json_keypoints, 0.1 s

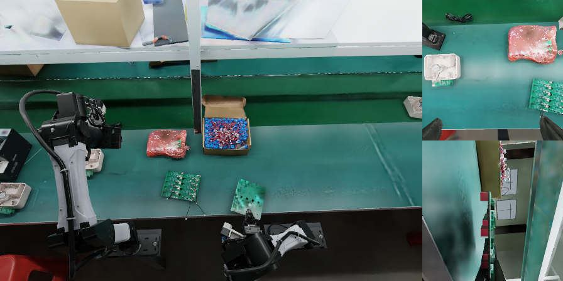R 94 -135 42, 100 -3 -3, 3 -8 100, 5. L 271 351 326, 49 1 -87, -2 -100 -2, 92. Camera -168 34 985, 54 -3 -84, -4 -100 1
{"right": {"points": [-26.1, -131.1, 46.3, 93.4, -134.0, 30.1, 94.2, -136.0, 54.9]}, "left": {"points": [212.3, 350.4, 430.6, 269.4, 295.6, 324.5, 272.0, 407.3, 327.1]}}

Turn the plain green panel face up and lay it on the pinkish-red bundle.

{"right": {"points": [-3.8, -99.8, 100.4, 113.9, -105.3, 75.6, 115.8, -111.9, 94.4]}, "left": {"points": [212.4, 350.4, 430.7, 269.5, 295.5, 324.6, 272.1, 407.3, 327.1]}}
